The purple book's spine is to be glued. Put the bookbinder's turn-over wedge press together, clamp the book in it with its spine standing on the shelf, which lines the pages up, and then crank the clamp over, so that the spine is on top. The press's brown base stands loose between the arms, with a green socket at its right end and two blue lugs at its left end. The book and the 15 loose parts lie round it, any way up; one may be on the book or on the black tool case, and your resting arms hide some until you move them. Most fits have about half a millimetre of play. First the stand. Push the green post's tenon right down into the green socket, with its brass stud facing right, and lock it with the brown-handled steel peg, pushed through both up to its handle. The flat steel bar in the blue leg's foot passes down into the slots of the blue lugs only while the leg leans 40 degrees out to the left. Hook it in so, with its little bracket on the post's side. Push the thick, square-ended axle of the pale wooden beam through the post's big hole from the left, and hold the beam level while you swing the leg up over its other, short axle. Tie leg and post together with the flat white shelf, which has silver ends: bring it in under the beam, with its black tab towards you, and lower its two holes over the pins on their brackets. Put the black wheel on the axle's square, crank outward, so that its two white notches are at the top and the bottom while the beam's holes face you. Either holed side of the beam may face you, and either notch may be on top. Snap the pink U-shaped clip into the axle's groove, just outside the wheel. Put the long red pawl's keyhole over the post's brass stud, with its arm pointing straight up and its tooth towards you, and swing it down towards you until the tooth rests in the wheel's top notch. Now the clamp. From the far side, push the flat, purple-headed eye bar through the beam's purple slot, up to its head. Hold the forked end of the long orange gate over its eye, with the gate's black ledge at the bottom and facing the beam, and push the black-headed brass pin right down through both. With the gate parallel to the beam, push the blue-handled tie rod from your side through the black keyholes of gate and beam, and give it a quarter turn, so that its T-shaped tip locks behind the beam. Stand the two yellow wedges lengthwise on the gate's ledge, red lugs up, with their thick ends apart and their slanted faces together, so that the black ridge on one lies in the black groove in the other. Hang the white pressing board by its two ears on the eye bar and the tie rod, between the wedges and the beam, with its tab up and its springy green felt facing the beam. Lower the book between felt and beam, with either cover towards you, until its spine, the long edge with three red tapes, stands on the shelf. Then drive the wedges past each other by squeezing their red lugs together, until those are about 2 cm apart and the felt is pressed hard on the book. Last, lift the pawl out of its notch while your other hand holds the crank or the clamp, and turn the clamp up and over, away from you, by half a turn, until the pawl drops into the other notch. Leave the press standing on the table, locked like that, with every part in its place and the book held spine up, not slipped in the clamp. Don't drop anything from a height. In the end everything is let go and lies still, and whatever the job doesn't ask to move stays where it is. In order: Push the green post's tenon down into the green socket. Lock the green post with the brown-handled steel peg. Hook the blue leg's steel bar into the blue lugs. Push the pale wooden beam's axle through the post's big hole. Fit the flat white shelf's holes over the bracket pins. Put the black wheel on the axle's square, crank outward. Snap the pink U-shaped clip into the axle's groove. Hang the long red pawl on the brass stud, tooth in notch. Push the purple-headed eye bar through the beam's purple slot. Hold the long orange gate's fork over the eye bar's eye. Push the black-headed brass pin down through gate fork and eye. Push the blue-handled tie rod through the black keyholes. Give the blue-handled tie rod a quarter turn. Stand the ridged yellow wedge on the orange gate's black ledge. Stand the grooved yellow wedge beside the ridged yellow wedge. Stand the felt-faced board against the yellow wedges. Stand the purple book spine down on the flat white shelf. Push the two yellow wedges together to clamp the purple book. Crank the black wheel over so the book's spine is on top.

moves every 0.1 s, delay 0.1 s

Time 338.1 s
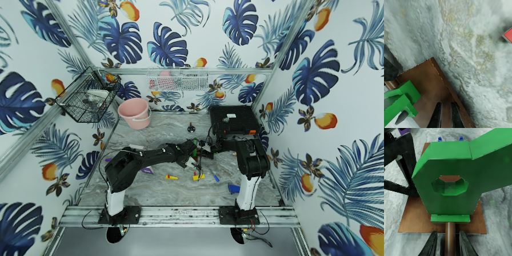C552 R510698353418556507510503599029 L493699340520594529445535424012

R503498500 L496501497
R506496500 L496498497
R508494500 L496489496
R509492501 L496481494499500500500
R513487499 L496471493
R517483499503498500500 L497461492501501499500
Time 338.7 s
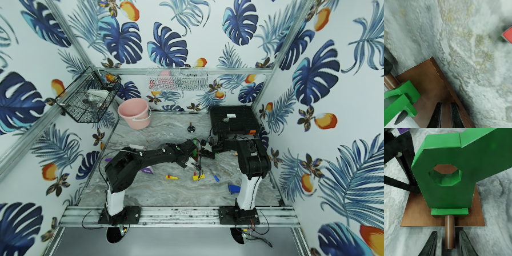C552 R513698353418556507512506599029 L491699339518594528445533423012

R524480491502498497500 L500463495
R528480483500498493500 L505466499503500496500
R528484470496498488506 L506472502503500496500
R529490462493498483506 L507477502503500496500
R524498464492498483500 L508476503503500496500
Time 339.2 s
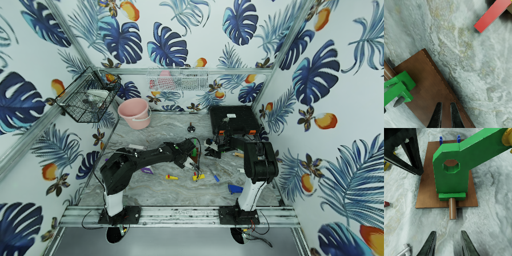C552 R523690349421561507513506599034 L489695337517595526444531423012

R526503459490497482500 L509476503503500496500
R529506455487497481500 L508477504503500496500
R527506458488497482500 L507482503503500496500
R528503456488496481507 L503492500
R530503453487494481507 L501500499
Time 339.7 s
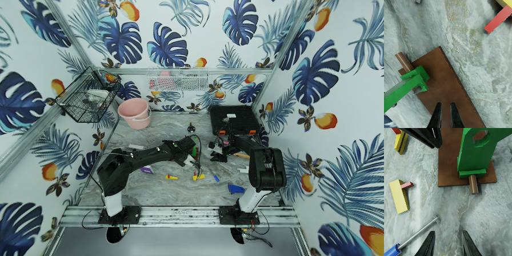C552 R531689338433574499514514598037 L491688339521593529446536424012

R527503457488494483500 L501504499
R529503454486493483500 L500504499
R530502451485492482500 L500504499
R527501455487492484500 L500504499
R529499453486491484508 L500504500
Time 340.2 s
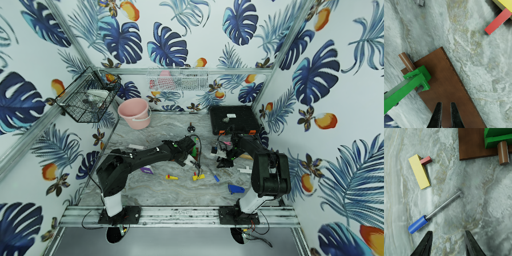C552 R540688326447584486514524596041 L491688338521593529446536424012

R531498450484490484508 L500504500
R528499454485491485500 L500504500
R528498452484490486500 L500503500
R527497453484489487500 L500503500
R527496454484489488500 L500503500
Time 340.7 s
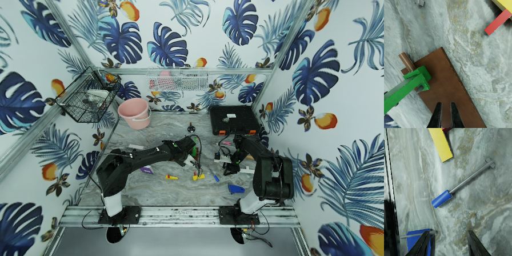C552 R548688315460587472512535593048 L491688338521593529446536424012

R521496463487490490500 L500503500
R518495465489490492507 L500503500
R517495468490491493507 L500503500
R517495468489491493500 L500503500
R515495470490492494500 L499503500
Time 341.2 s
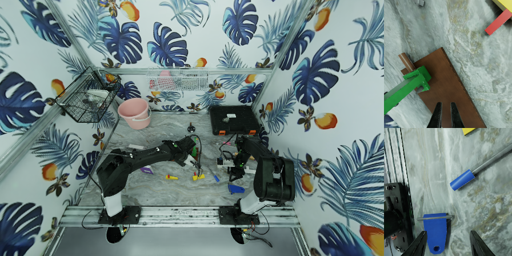C552 R554687308469587462510543590055 L491689338521593529446536424012

R513496472490492494500
R512496473490493495500
R512495474491493495500
R512495474491493495500
R511495475491493496500
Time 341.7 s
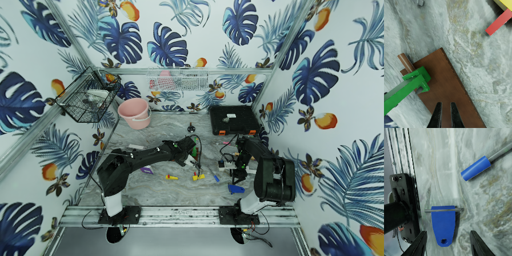C552 R556687304474586457508547588055 L491689338521593529446536424012

R509495478492494497500
R507495480493495497500
R506495482494495498500
R505496482494495498500
R505496482494495498500
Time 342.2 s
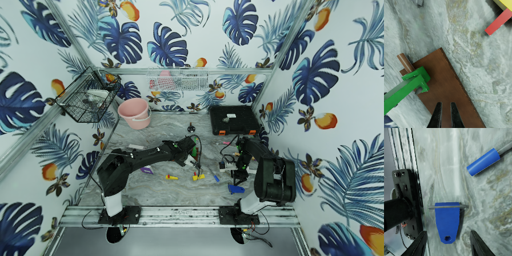C552 R557687303476586455508548587055 L491689338520593529446536424012

R505496482494495498500
R504496485495496499500
R503496491496497499500
R502498495
hold
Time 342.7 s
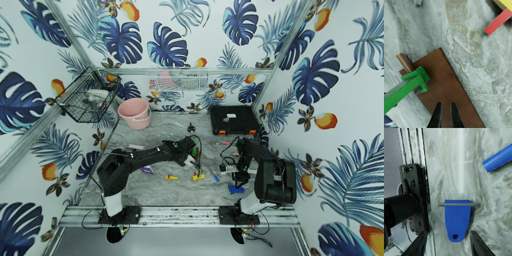C552 R559686299479584450505552585055 L491689338520593529446536424012

hold
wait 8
R498505501
R497509500
R496517499
R495522499501501500500
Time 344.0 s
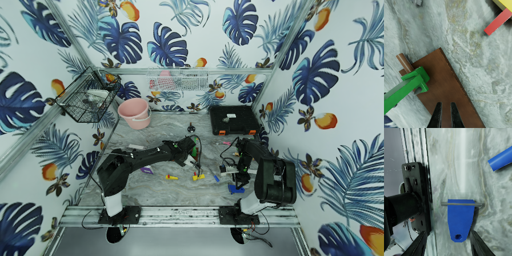C552 R559687297480583448505554584055 L491689338520593529445536424012

R495524501
R495518504503502500500
R496516506504502500500
R496514506503502501500
R496515504
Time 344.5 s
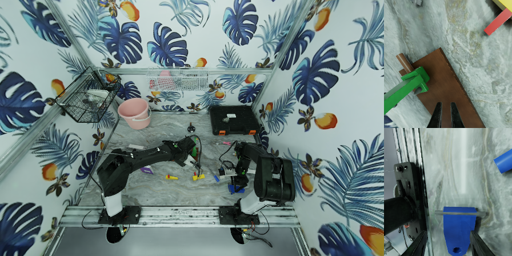C552 R558693296479583448505554584055 L491689338520593529445536424012

R496512504
R496512504
R496511504
R496512503
R496510503
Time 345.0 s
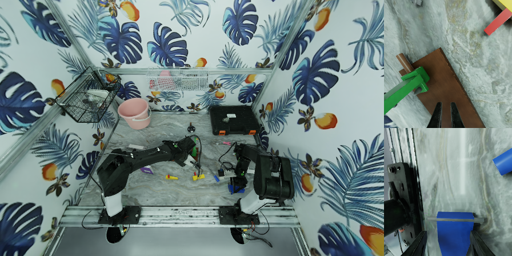C552 R558696295479583448505554584055 L491689338520593529445536424012

R496508503
R497508503
R497508503
R497508503
R497508503
R497507503
R497507502
R497507502
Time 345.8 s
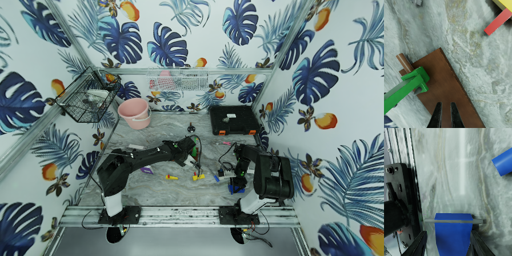C552 R558696296479583449506553584055 L491689338520593529445536424012

R497507502
R497507502
R497506502
R497506502
R497507502
R497507502
R497506502
R497507502
R497507502502500500460
R497506502502500500460
R498503502501500500462
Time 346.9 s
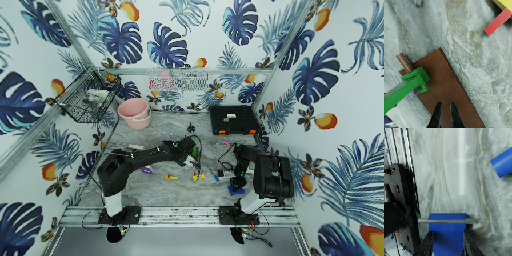C552 R557698295479584449505553585016 L491689338520593529445536424012

R500499504501501500484
R500498502
R500498502
R500497502
R500497501
R500498501
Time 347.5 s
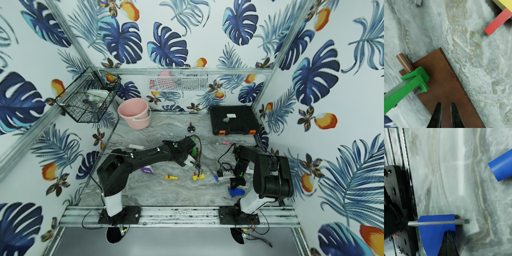C552 R557698296478584450506552585000 L491689338520593529445536424012

R500498500
R500498500
R500498499
R500498499
R500499498
hold
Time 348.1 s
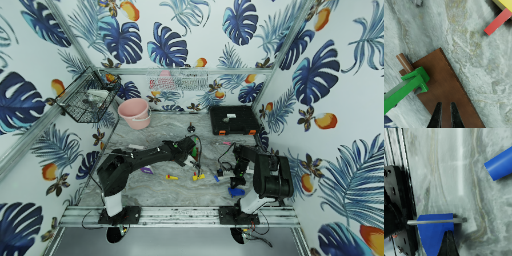C552 R557698296478584450506552585000 L491689338520593529445536424012

hold
hold
R500499499500499500540
R500500500500499500540
R500500500500500500540
R501500500500500500517
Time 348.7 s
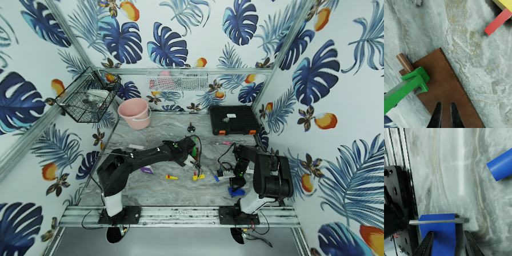C552 R557698296478584450506552585046 L491689338520593529445536424012

R500500500500499500510
hold
hold
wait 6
R502493502
R503486503
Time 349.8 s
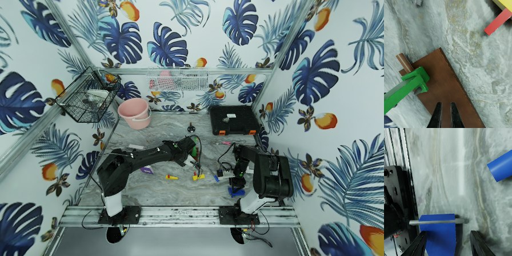C552 R557698296478584450506552585055 L491689338520593529445536424012

R506470507
R508456507
R507464503
R505478496
R503492489495500500500
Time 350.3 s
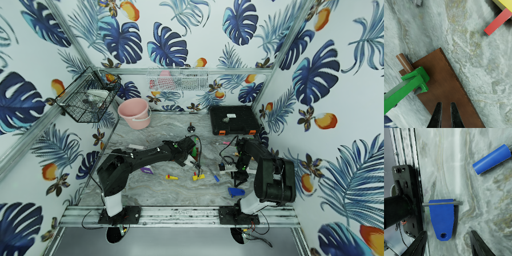C552 R558686301479585452505550587055 L491689338520593529445536424012

R503498492497500499500
R503500495
R503500496
R502500497
R501500497
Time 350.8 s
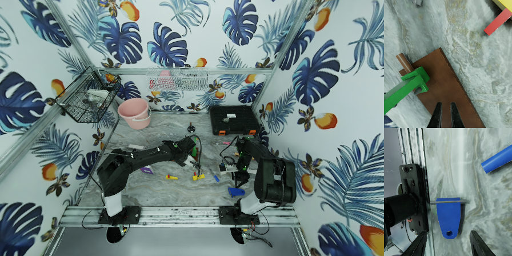C552 R558686299479584450505552586055 L491689338520593529445536424012

R500501498
R500501498
hold
hold
hold
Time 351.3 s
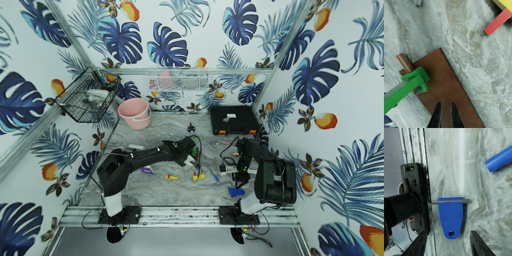C552 R558686299479584450505552585055 L491689338520593529445536424012

hold
R499508497500499500500
R497516494500497500500
R497522492500495500506
R497524496502495500506
R498520501504495500500
R498518502504495500500
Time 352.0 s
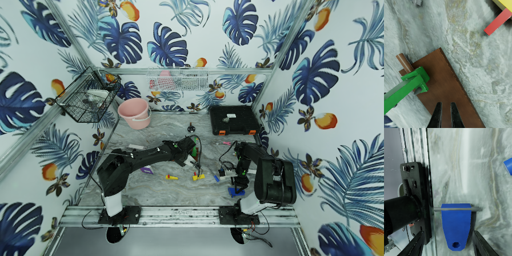C552 R557691293481582447503555584061 L491689338520593529445536424012

R498516503503496500500
R498512503503497500500
R498511502502497501500
R498511501502498501500
R498510501
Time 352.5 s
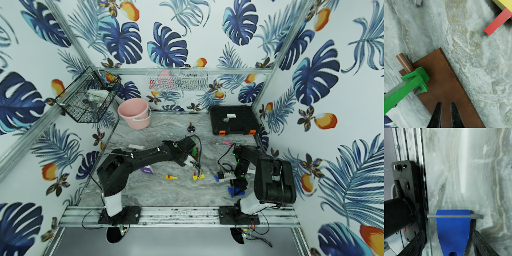C552 R557695293482583448502553585061 L491689338520593529445536424012

R498510501
R498511501
R498510501
R498508502
R498506503
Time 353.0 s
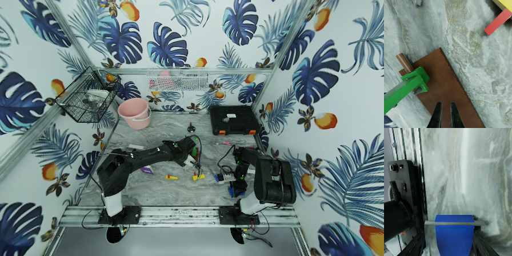C552 R557697291482583448502553585061 L491689338520593529445536424012

R498506503
R498505503
R498504503
R498504503
R498504503
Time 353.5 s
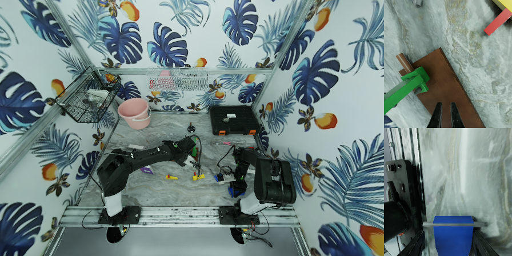C552 R557697291482584449501553585061 L491689338520593529445536424012

R498503503
R498503501
R499502501
hold
hold
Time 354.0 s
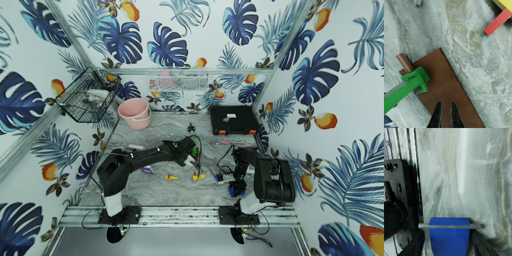C552 R557698292482584449500552586061 L491689338520593529445536424012

hold
R499500500500500500460
R499500500500500500460
R499500500500500500460
R499499500500500500460
R499499500500500500460
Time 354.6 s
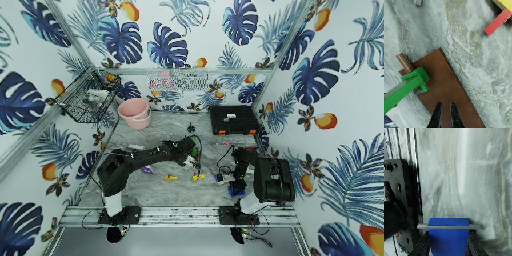C552 R557698292482584449500552585044 L491689338520593529445536424012

hold
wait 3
R500494503 L499495497502500501500
R500488505 L497491495505501502500
R498477511500502500490 L493481490511502505500
R495468514500504499490 L489470486517503507500
